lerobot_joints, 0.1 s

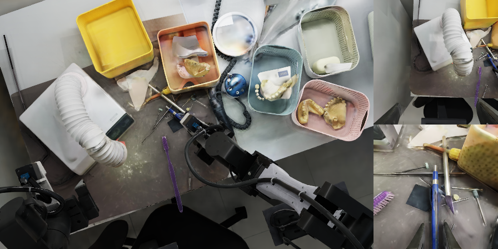R joints 35 95 29 22 3 3, 310 -18 14, 62 39 -68, 53 -85 0, 20. L joints 13 76 99 -86 7 10, 268 274 305, 47 -1 -88, 3 -100 2, 92. Camera 270 16 1163, 5 -2 -100, -34 -94 0
{"right_j1.pos": 35.4, "right_j2.pos": 94.5, "right_j3.pos": 28.9, "right_j4.pos": 22.5, "right_j5.pos": 3.1, "right_j6.pos": 2.6, "right_grip.pos": 22, "left_j1.pos": 13.4, "left_j2.pos": 76.2, "left_j3.pos": 99.0, "left_j4.pos": -85.6, "left_j5.pos": 7.1, "left_j6.pos": 10.1, "left_grip.pos": 100}

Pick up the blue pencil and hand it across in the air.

{"right_j1.pos": 35.4, "right_j2.pos": 94.5, "right_j3.pos": 28.9, "right_j4.pos": 22.5, "right_j5.pos": 3.1, "right_j6.pos": 2.6, "right_grip.pos": 18, "left_j1.pos": 13.4, "left_j2.pos": 76.2, "left_j3.pos": 99.0, "left_j4.pos": -85.6, "left_j5.pos": 7.1, "left_j6.pos": 10.1, "left_grip.pos": 100}
